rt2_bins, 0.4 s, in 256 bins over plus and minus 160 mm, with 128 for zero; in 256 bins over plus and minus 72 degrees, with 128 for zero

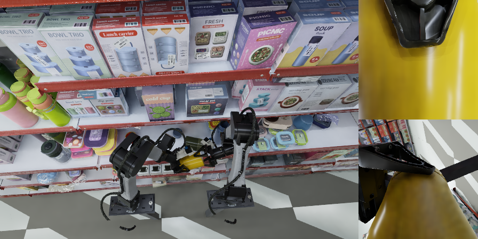R 202 -103 186, -18 94 -27, -21 -31 -93, 93. L 190 -38 168, -14 -73 -67, -95 -8 29, 81. Camera -119 -1 1181, 50 -1 -87, -5 -100 -2

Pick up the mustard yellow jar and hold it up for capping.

0 128 128 128 128 128 128 8 128 128 128 128 128 128 89
